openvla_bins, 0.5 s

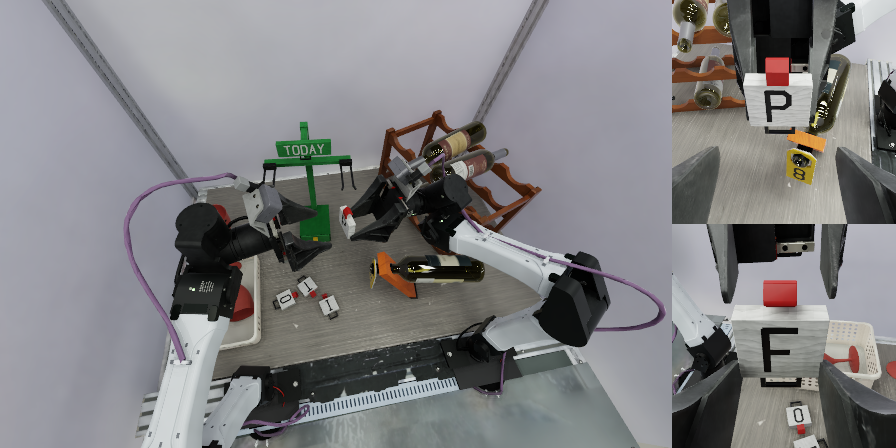R 33 1 533, -92 18 -34, -34 -77 54, 50. L -34 7 495, 93 -32 19, 38 78 -50, 74. Camera 824, -1 -54 -84

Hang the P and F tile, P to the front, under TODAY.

128 128 128 127 128 128 114 129 128 127 128 128 129 215
